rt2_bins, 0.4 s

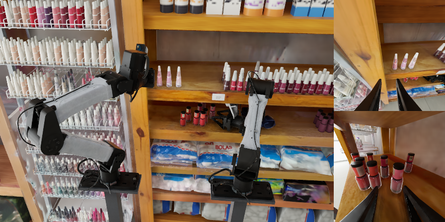R 441 -170 31, 48 87 -6, 87 -48 0, 53. L 269 133 312, 96 -9 -26, -9 -100 1, 32. Camera -695 -38 749, 85 8 -53, 9 -100 0

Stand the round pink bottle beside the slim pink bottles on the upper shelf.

0 137 134 128 127 128 124 113 128 128 128 128 128 128 166
